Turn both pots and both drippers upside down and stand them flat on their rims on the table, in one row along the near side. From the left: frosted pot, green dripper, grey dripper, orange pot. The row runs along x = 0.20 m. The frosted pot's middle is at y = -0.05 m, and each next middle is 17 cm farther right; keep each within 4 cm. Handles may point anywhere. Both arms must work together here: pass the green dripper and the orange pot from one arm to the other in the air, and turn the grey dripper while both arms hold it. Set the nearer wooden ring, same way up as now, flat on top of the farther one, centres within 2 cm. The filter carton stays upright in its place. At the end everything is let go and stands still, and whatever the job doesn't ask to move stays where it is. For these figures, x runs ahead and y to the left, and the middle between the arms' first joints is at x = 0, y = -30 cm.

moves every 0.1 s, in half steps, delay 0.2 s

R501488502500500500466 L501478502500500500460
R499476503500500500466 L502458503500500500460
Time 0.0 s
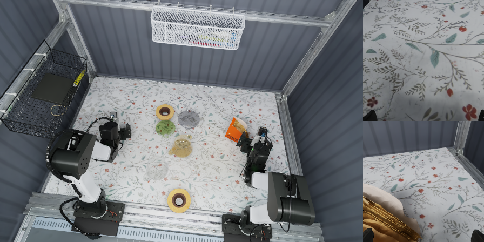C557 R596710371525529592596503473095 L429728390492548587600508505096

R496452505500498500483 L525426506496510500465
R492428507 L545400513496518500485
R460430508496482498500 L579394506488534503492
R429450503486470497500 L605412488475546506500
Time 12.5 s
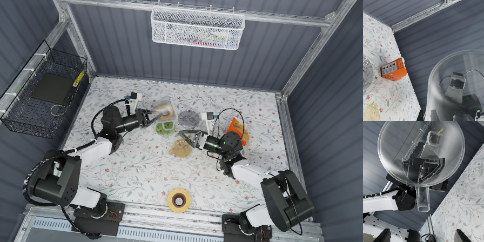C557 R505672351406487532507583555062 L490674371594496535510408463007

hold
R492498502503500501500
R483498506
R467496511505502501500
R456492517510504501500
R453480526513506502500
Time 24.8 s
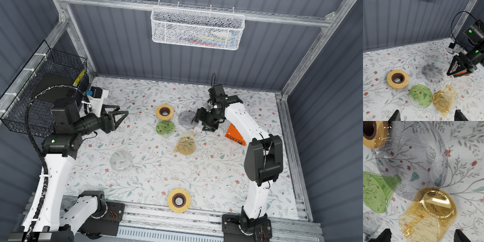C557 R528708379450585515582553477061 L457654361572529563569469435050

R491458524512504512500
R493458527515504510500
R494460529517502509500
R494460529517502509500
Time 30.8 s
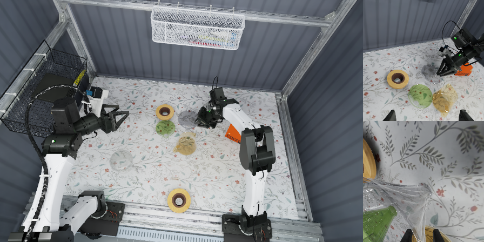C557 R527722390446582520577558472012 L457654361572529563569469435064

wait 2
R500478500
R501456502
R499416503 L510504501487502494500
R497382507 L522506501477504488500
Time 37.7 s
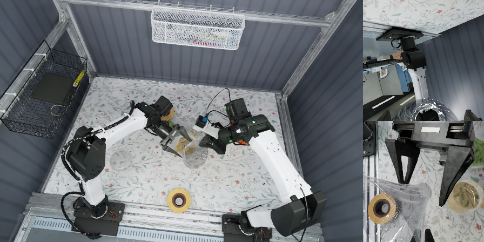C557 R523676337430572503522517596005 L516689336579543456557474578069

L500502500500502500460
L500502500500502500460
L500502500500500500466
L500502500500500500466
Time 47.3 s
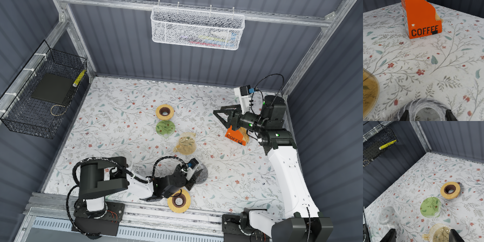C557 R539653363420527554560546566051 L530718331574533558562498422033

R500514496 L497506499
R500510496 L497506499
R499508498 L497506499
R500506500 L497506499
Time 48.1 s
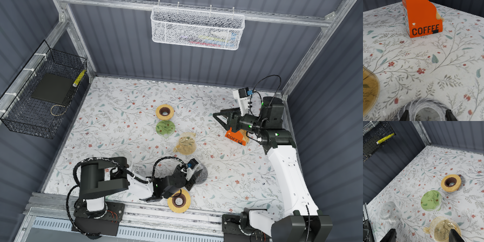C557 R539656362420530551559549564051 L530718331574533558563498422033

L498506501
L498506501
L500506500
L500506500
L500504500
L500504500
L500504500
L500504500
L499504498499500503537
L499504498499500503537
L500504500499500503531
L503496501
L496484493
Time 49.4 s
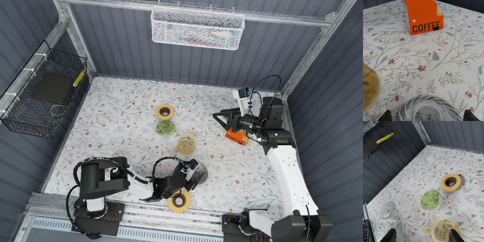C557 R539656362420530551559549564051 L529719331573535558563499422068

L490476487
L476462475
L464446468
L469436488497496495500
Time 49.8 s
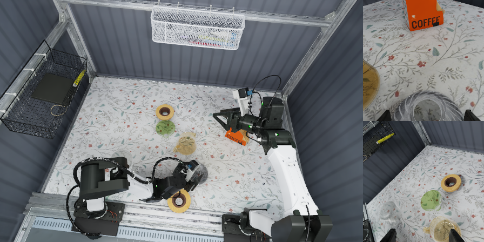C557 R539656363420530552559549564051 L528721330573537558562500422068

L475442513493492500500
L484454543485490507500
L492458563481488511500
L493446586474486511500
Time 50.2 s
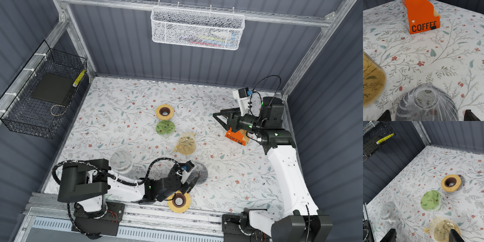C557 R539656363420530552559549564051 L524714327573538557562500421068

L488440592468488512500
L466436591462488514500
L449436582456488512500
L426442568446486511500
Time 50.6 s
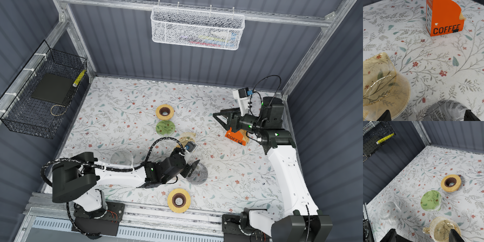C557 R539656363420530552559549564051 L522707343564549559570496428068

L411448558441484510500
L399462545431478506500
L392472535427474502500
L397492520422470495500
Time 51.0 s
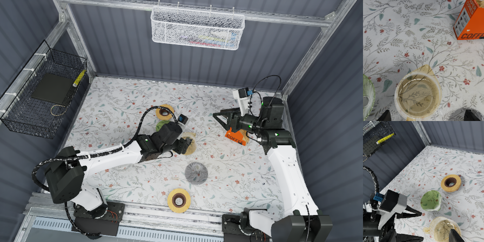C557 R539656363420530552559549564051 L512698359554566553579484440068

L406510510419468493500
L419534502417466490500
L430542500416462485500
L441536498423462481500
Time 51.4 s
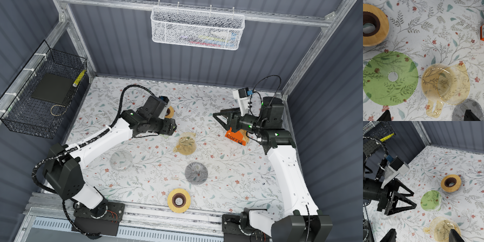C557 R539656363420530552559549564051 L495695369546580538587467465068

L451528499429460480500
L467514496444468480500
L480504494454474481500
L493494488470484485500
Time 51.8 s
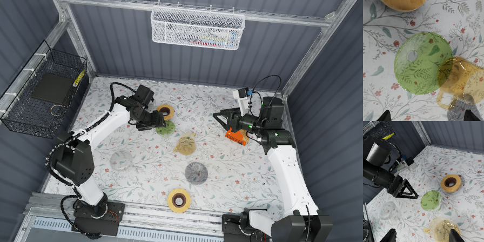C557 R539656363420530552559549564051 L483703372544588518589455499068

L502488487481490488500
L504484488490496492500
L504484491493498492500
L503484493494498494500
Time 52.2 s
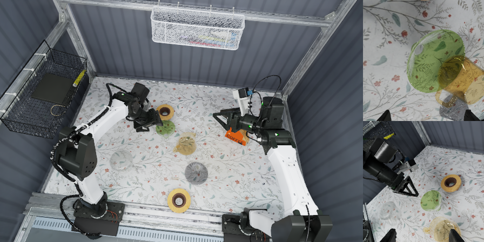C557 R539656363420530552559549564051 L481705372547588510587452513068

L503484493494498494500
L502486496497498495500
L501492497
L499496498
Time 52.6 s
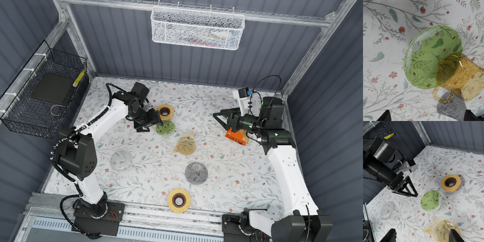C557 R539656363420530552559549564051 L482704371549587508586451514068

L499496498
L500496500
L498496501
L498496501
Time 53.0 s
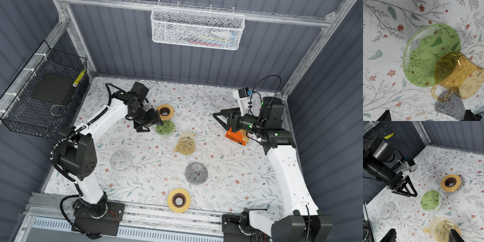C557 R539656363420530552559549564051 L482704371550587508585450515068

L498496501
hold
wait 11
L496518509500500500473
L494536520500500500473
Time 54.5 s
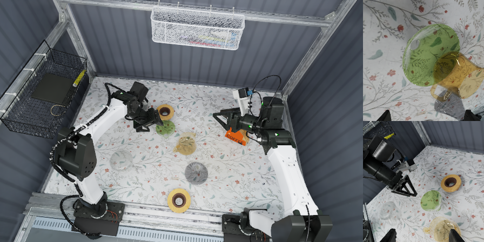C557 R539656363420530552559549564051 L482703371550586508585450515068

L491566531500500500485
L490598538
L503614528495504503500
L516610518495504503500
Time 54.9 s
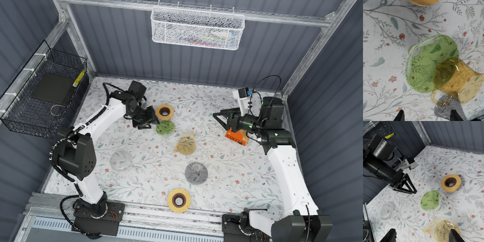C557 R539656363420530552559549564051 L480705374550586511584448515042

L524582509497506502500
L523562507
L520548502
L515544493
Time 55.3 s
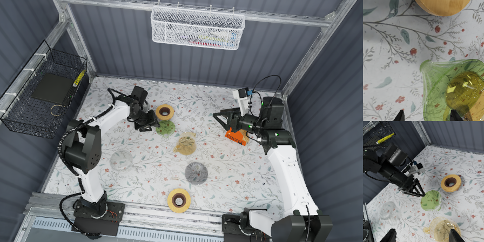C557 R539656363420530552559549564051 L480716378550586510585449516042

L510540489494502501500
L507540489492502502500
L506540487492502502500
L506538487492502502500
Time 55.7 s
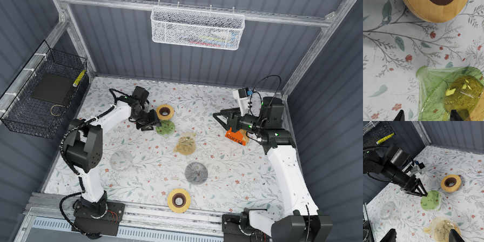C557 R539656363420530552559549564051 L481717379551585512584448514042

L506534487492502502500
L504524491494502501500
L502508496
hold
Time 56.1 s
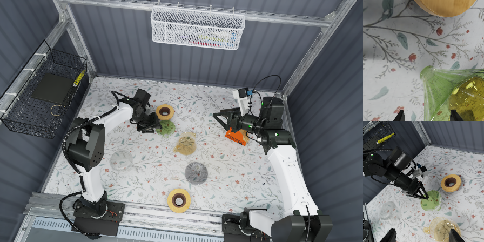C557 R539656363420530552559549564051 L482722378550586509585450515042

hold
hold
R497500502498498501518 L501500497500500500460
R495500503497498502518 L500500500500500500460
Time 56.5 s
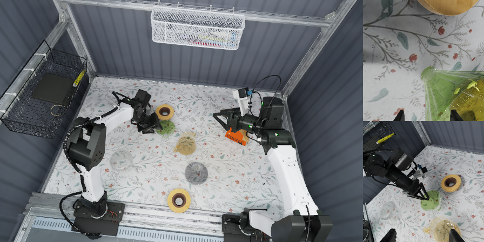C557 R539656363420530552559549564051 L482722378550586508585450515042

R491498505496498505510 L500498500500500500479
R487498506496496505500 L500498500500500500495
R485496509494494506500 L500498500500500500495
R484494512494494506500 L500498500500500500495
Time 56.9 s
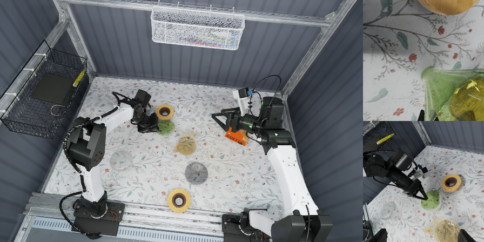C557 R539656363420530551559549564069 L482722378550586508585449515005

R479490512495494508500 L500476500
R476484510496494509500 L501454502
R473480509496492509500 L501412502
R472478512496492509500 L503374510
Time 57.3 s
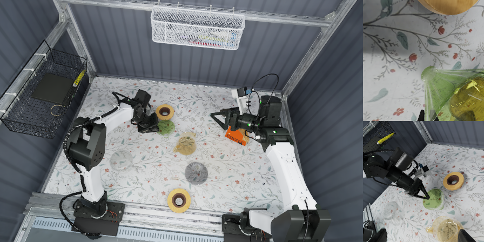C557 R538658364418530549557554562069 L482722377550587507585450516005

R472478515496490509500 L506344513510502497495
R471480513495490510500 L504332507511504496495
R468482512495490510500 L506356506529518490495
R465482512493490511500 L511382510545532482495
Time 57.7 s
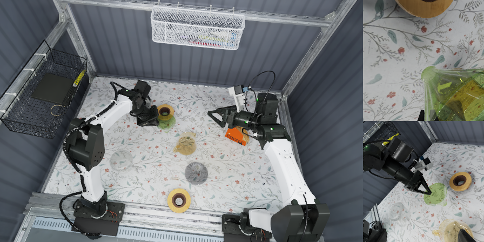C557 R535657365416529546553558562069 L483708380550587508585450516005

R463482513493488511500 L514414515559544478495
R464480514493488511500 L518428526569548475495
R464482514493488511500 L523432535579550476495
R461482512491488512500 L521422543587550473495
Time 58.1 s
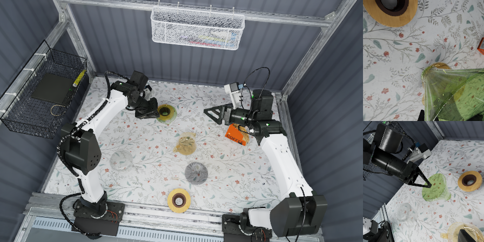C557 R531656367413527541548563561069 L485695381556582514583444496005

R461484512491488512500 L521408546594550474495
R461484512490488511500 L520398544601548474495
R462484511490488511500 L519392540605548476495
R461484509490488511500 L518388534606546478495
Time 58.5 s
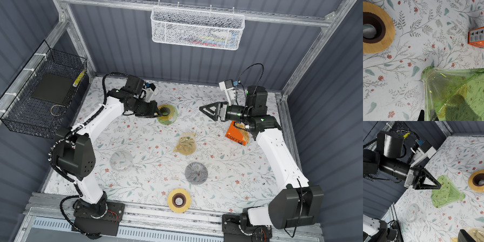C557 R526656369410525535542569559069 L487694383566572522574444462005

R461486509490488511500 L515384528608544482495
R463488508492488510500 L511380522609542483495
R463488508492488510500 L508378514612542484495
R465488507492490510500 L507376508613540486495
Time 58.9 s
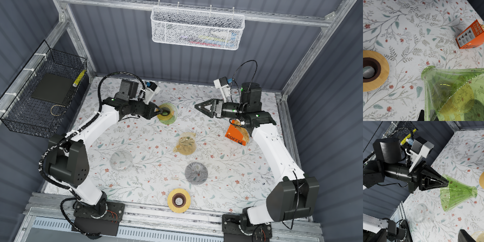C557 R521656370407523529536574556069 L488689385576558531559460430005

R466488506492490507500 L503376501615538489495
R466488506492490507500 L500376493616534491495
R469488507494490506500 L496374486619532491495
R471492506492490507500 L495374480620530493495
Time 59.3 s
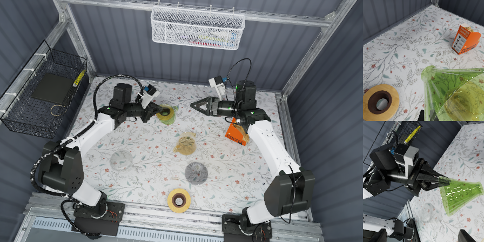C557 R517656371405521525531579553069 L489683384583542536544490411005

R473492505494492506500 L492376472621528495495
R474492504494492506500 L489380467621526495495
R474490504496492505500 L486384457620522498495
R475490506496492505500 L484386454620520498495
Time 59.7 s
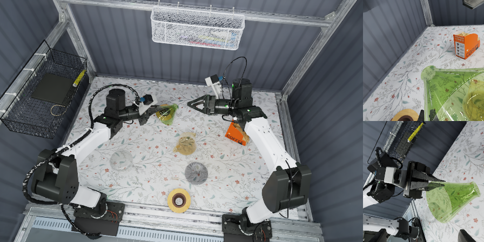C557 R514656371404520521528582551069 L489676380589526537530528409005

R477492505498492504500 L483392449618516499495
R480494502498494504500 L482396448614514499495
R480492502498494504500 L484408454599510498495
R480492502498494504500 L483416461585506498495
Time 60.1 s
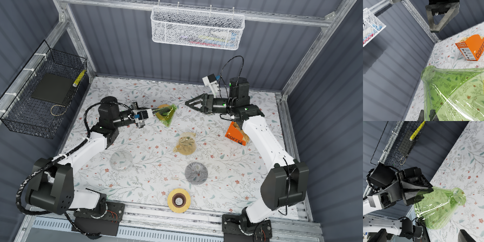C557 R512656372403519518525584549069 L487669373593512536520565426005

R483494503499494503500 L486426476563502497495
R486494504 L486436485546500495495
R488492503 L489442493536498494495
R489490502 L488448496529496494495
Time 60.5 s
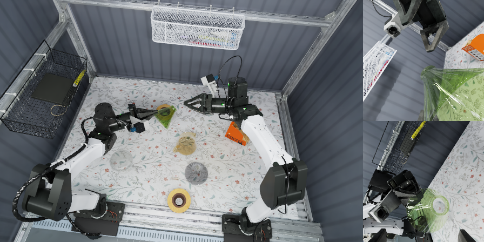C557 R510656372403518517524585548069 L487665368595503532515583446005

R489492502 L489452497525496494495
R491494501 L489454497523496495495
R494498501 L489460497520496495495
L492468498516498495495
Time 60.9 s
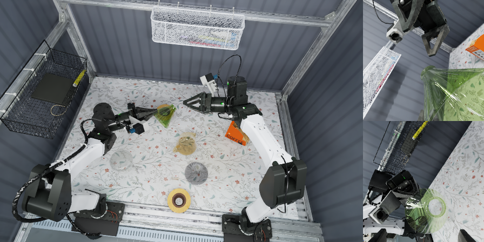C557 R510655372403517516523584549069 L486662367595501532516586452005

L496482500510498497495
L499494503
hold
hold
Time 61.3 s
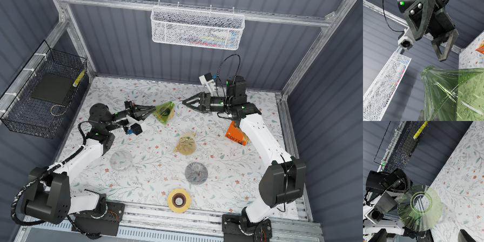C557 R509655372403517515522584549069 L485658367594496533518590460005

L501504502
L501504502
hold
L501504502
L501504502
L501504502
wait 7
R492502502499500503500
R483502506
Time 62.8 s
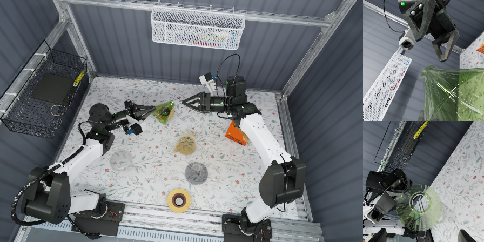C557 R509655372403517515522584549069 L485657367594496533518590460005

R466506509499500505500
R454512513498500508500
R451514516497502507500
R453518519498506504500
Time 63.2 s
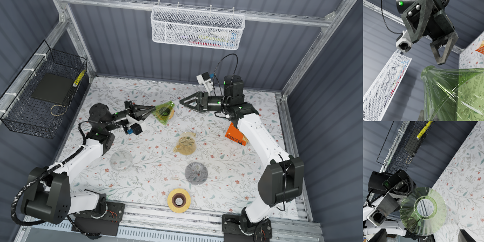C557 R505654372402515513519585549069 L485658367594496533518590459005

R465520519496508500500
R474518518497508499500
R489514516499508498500
R498510515499508498500
